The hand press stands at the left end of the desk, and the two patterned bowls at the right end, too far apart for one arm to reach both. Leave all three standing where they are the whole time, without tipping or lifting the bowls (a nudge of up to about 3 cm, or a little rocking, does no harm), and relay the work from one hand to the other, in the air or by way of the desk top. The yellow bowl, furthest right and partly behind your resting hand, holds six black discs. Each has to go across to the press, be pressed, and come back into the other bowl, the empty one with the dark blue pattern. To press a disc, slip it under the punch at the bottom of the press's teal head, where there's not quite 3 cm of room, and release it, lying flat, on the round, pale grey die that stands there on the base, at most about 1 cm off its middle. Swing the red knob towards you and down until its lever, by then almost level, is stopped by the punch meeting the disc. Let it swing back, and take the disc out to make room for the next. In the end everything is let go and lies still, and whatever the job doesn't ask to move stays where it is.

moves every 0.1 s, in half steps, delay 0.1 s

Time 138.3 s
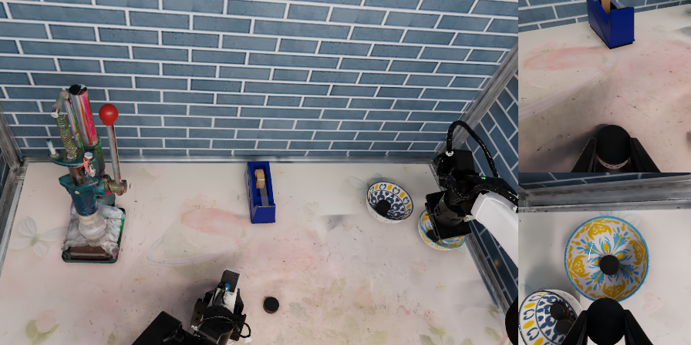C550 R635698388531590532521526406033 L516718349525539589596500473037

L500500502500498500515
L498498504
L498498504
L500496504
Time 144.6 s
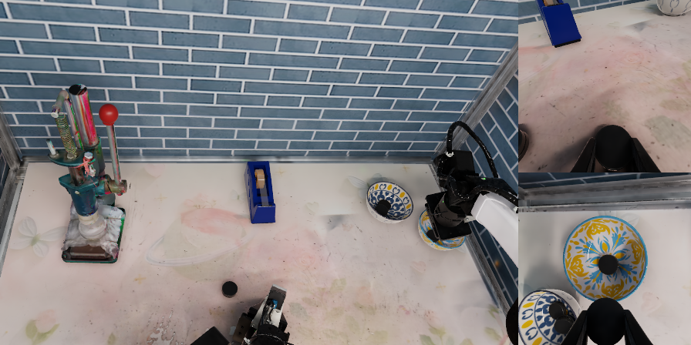C550 R634699386531590530522524406033 L539719342532541585593500464033

R424480481516460488490 L435428504506488499490
R396470478522444480490 L384440507508482497490
R382464478527434477490 L354462505510478499490
R376466477529430473490 L340476505510476499490
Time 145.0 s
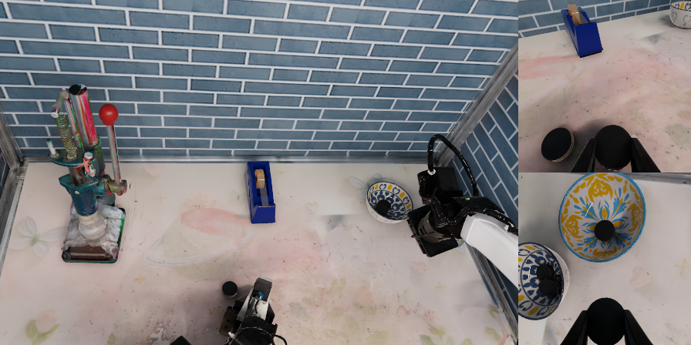C550 R618699377525588541547526416033 L523712343524540589596501474033

R374468477532428471490 L348470506514478498490
R372476477534430472490 L356452511521480494490
R368482472534430472490 L359444514525482493490
R367490470533432474490 L360444512527484493490
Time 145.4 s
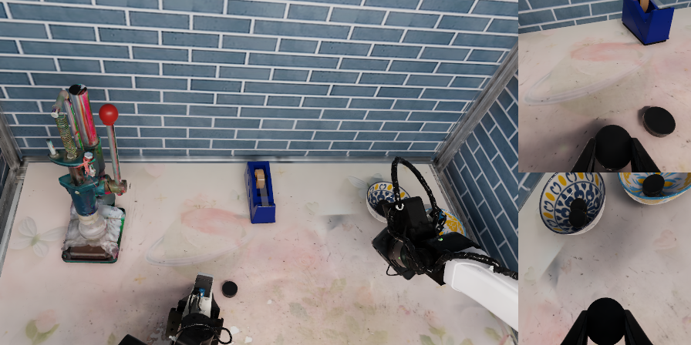C550 R595699367514581557579526444033 L495713344508539592600503491033

R365494468533434476490 L362446512527486495490
R365500464535436478490 L364446510527486497490
R366506462535440480490 L366448510526488499490
R364510460534442482490 L368456509524488499490
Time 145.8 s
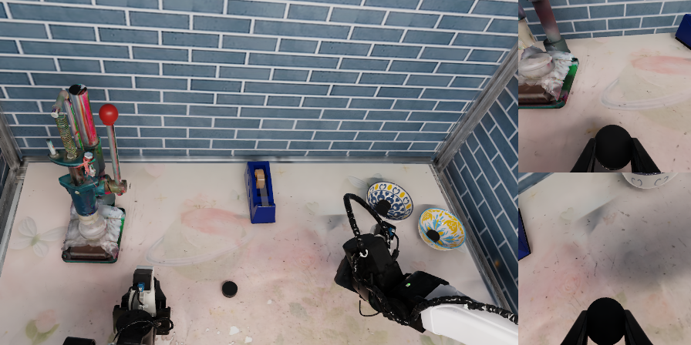C550 R573704355499574567596519481033 L467709346493531595600501507033

R362512462534444484490 L368466509520490500490
R362520462532446486490 L390472527518494500490
R364532458528446483490 L410468550518498502490
R383534464524454485490 L449474575514504502490
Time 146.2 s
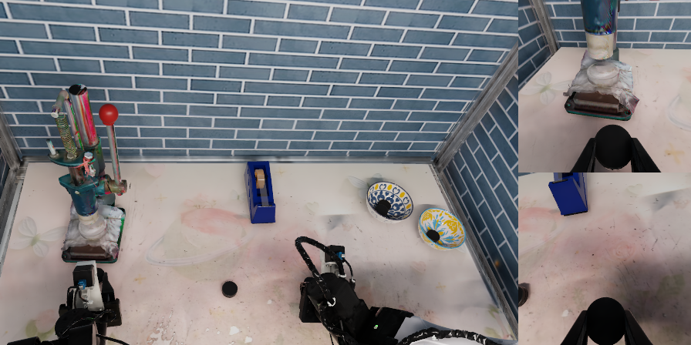C550 R551708345481568571598511516033 L444707349482526595598499519033

R399532472523460489490 L474484588510506501490
R434538492521476494490 L491496575504506500490
R457546505516488498490 L499508558
R479546512514496500490 L503510529
